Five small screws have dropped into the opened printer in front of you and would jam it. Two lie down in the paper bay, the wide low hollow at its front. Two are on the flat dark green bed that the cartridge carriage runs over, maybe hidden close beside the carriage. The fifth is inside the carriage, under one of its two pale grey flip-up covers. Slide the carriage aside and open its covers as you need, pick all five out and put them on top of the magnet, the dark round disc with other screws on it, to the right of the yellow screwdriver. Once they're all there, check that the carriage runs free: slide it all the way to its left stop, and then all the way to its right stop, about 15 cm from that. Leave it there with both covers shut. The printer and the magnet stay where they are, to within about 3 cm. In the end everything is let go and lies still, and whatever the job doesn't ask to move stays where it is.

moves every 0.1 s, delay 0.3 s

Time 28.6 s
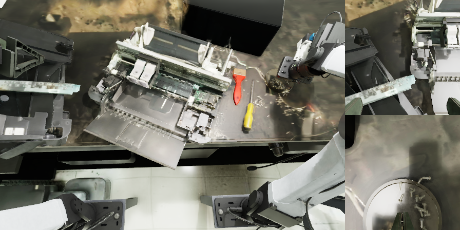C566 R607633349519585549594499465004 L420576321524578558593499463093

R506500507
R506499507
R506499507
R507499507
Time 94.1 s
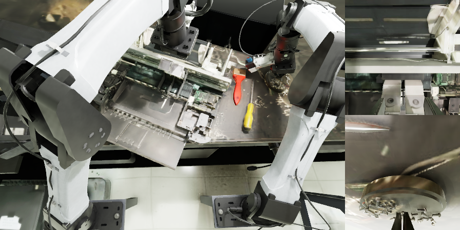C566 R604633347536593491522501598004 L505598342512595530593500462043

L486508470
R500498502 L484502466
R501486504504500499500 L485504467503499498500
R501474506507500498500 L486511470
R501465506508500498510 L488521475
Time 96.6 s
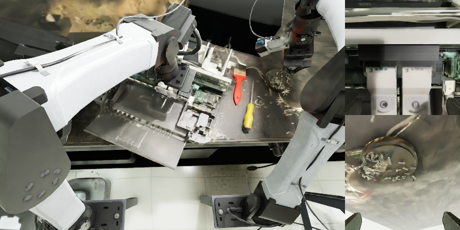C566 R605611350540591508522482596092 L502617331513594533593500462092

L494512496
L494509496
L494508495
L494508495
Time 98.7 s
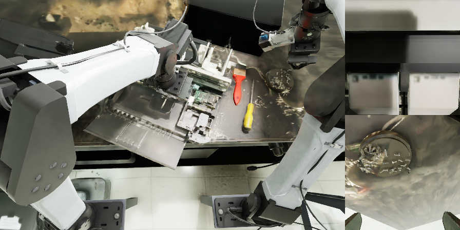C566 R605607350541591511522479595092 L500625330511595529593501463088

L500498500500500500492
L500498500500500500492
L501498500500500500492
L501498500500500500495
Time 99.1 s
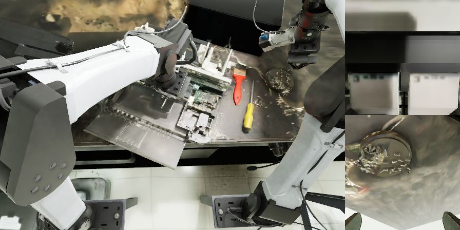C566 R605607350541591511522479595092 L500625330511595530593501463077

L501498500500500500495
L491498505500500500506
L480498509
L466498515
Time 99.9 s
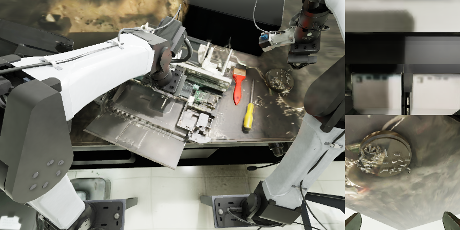C566 R605607350541591511522479595092 L494625333511595529593501463076

L455499521
L464498517
L469498516
L477498513
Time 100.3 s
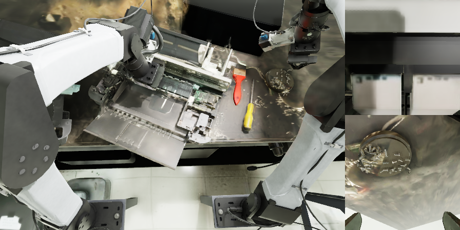C566 R605607350541591511522479595092 L478625339511595529593500463076

L482498511
L487498510
L490498509
L491498508
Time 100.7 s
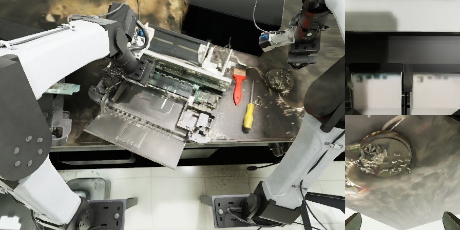C566 R605607350541591511522479595092 L472625342512595529593500463076

L491498508
L491498508
L491498508
L493498508
L495498506
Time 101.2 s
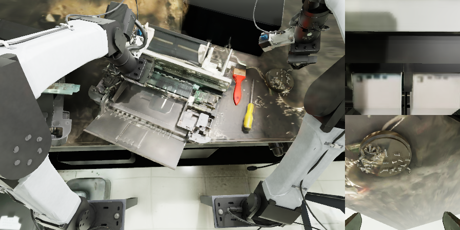C566 R605607350541591511522479595092 L471625342512595529593500463076

L495498505
L495499505
L495498505
L495499505
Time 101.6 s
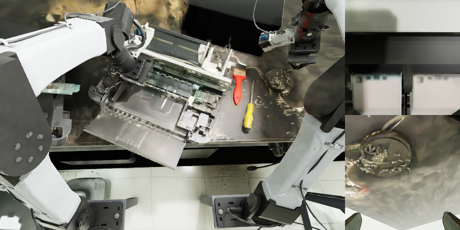C566 R605607350541591511522479595092 L471625342512595528593500463076

L495499505
L495498505
L495499505
L495499505
L495499505
L505499501
L516499496
L532499489
L548499482
L563499476
L571499472
L570499472
L569499473503499499500
L563499475503499499500
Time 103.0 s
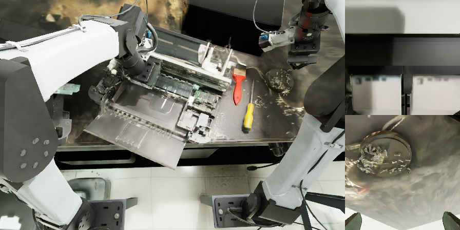C566 R605608350541591511522479595092 L482625337510596527593501463076

L557499478503499499500
L548499482
L542499485
L534499488
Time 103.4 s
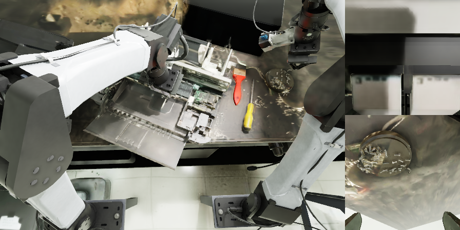C566 R605608350541591511522479595092 L498625331511595528593501463076

L529499490
L524499492
L522499493
L521499493
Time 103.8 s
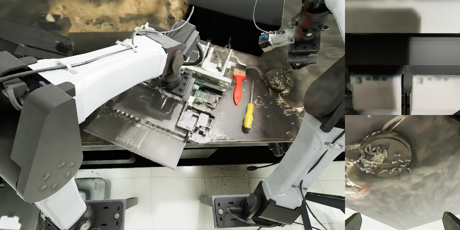C566 R605608350541591511522479595092 L504625328510595528593501463076

L521499493
L521499493
L521499493
L517499495
L510499497
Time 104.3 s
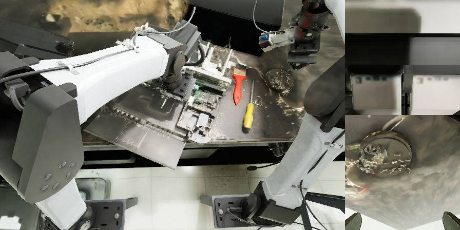C566 R605608350541591511522479595092 L505625328510595528593501463076

L510499497
L510499497
L510499497
L510499497
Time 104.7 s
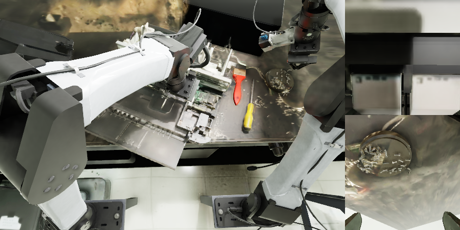C566 R605608350541591511522479595092 L507625327510595529593501463076

L510499497
L510499497
L510499497
L510499497
L510499497
L507499499501500499514
L503498501
L499500502500500498508
L493501504
L493502503
L493502503
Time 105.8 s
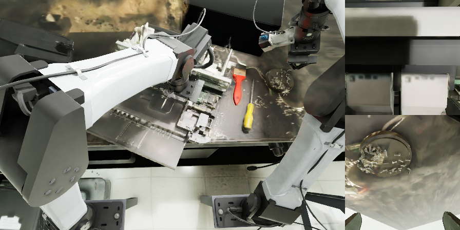C566 R605608350541591511522479595092 L508624327509595531593503463089

L494502502
L494502502
L494502502
L494503501
L494503499
L494491498501500499500
L494479498504500498500
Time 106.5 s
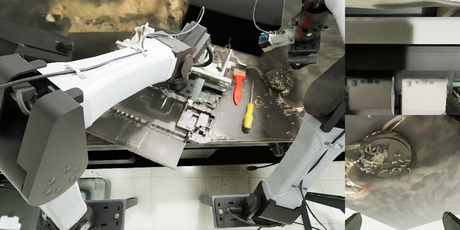C566 R605608350541591511522479595092 L509624328512594531593500463089

L495465498507500496500
L496458498509500495500
L495464498508500496500
L495473497506499497500
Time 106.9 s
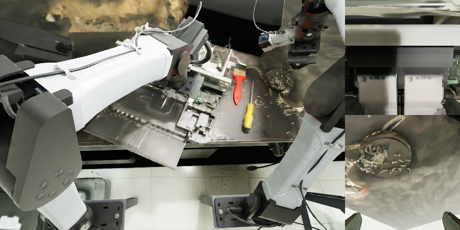C566 R605608350541591511522479595092 L509617329516593535593498462089

L495487497503499499500
L496495498
L496501498
L496503499
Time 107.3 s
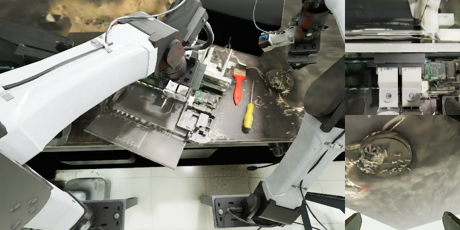C566 R605608350541591511522479595092 L509604329522587543592496462089

L496503499
L496503499
L496503499
L496503499
L497503499
L498502499
L498502500
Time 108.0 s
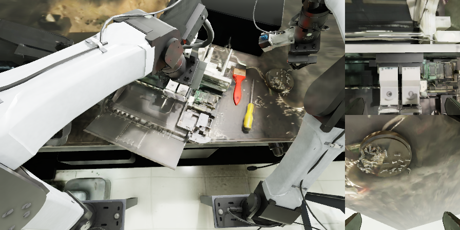C566 R605608350541591511522479595092 L508604328522588543592496462089

L498502500
hold
hold
hold
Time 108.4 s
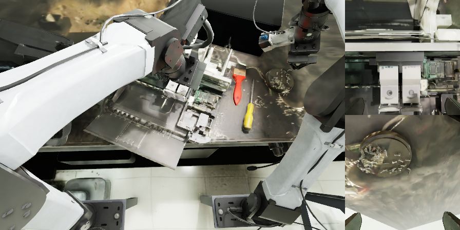C566 R605608350541591511522479595092 L508604328522588543592496462089

hold
hold
hold
hold
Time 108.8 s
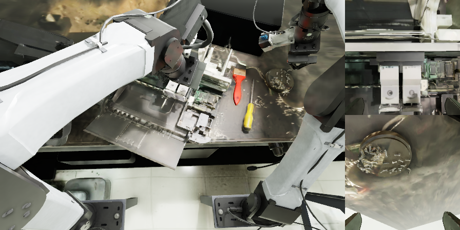C566 R605608350541591511522479595092 L508604328522588543592496462089

hold
hold
hold
hold
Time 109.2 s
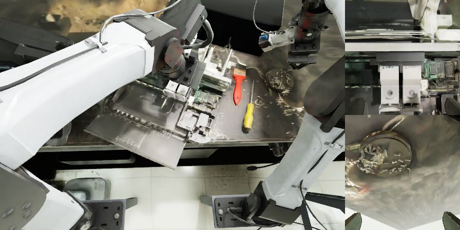C566 R605608350541591511522479595092 L508604328522588543592496462089

done
